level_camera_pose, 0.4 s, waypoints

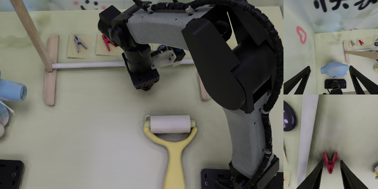R -3 687 365, 10 99 3, 35 -1 -94, 43. L -420 381 394, 2 87 49, 100 1 -5, 93. Camera 703, -1 90 43, 100 1 0
R499672341510599503535499406043 L395595349502587549600501495093

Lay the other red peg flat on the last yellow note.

R499672341510599503535499406024
